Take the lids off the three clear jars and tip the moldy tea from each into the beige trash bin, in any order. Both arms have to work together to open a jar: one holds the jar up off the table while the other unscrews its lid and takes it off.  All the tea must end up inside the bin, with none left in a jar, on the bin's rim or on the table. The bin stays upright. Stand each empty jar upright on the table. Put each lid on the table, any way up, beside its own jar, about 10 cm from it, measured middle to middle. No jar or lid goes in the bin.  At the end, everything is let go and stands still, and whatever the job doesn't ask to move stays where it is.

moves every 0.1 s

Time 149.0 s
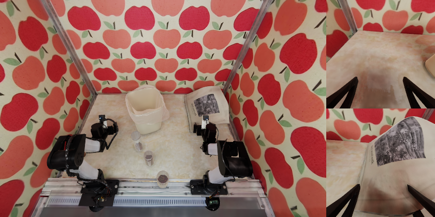C550 R571699384507540591600491496094 L404704385492543590600498510094

R496494498 L500499500498500500492
R493489495501499499500 L499498499496500500492
R480477487502497499500 L501492498492500501500
R472469480504495498500 L503482499491501501500
R459470469503491498500 L513470496488504502500
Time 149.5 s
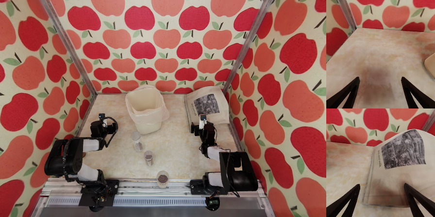C550 R563690380501535593599490503094 L405701385493549587600499509087

R453477461500490498500 L524468489484508502500
R449490453497486498500 L539468478480513502500
R449498450496484498500 L547469470479517502500
R452506447495481498500 L555472461478521502500
R452508446495479497500 L558473455479523502500
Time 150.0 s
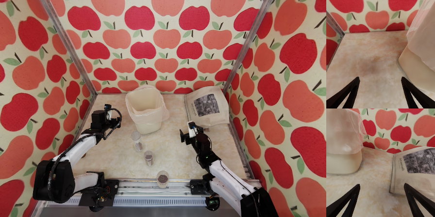C550 R540681364478530593596488527094 L419683382505558581600501493087

R454505444497476497500 L561474449480525502500
R455502443499474497500 L562473445481526502500
R460499440501472498500 L560475440482528502500
R462495439503471498500 L558476437482528503500
R471494443503472498500 L555481432481529505500
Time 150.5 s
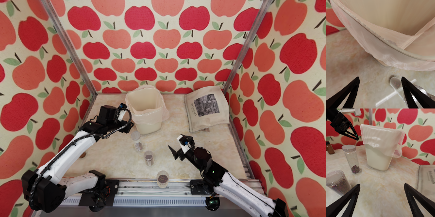C550 R517675336437524574574487566094 L449668363533573560589499454087

R477493448504474498500 L554484430481530506500
R486494462504481498500 L550496429478530511500
R490493471503485499500 L546509429475530516500
R495494483502491499500 L540527432473527525500
R498493492502496500500 L533538435473525531500
